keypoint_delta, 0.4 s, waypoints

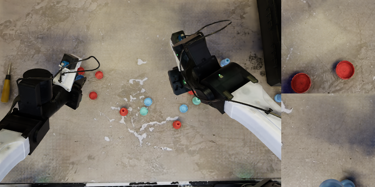R 118 649 194, -14 92 36, 94 1 33, 16. L -177 679 191, 35 68 65, 88 0 -48, 25. Camera 752, 1 98 21, 100 -1 0

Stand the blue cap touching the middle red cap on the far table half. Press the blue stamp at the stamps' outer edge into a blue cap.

R553492501522506493495506483 L550498527494501501513501492
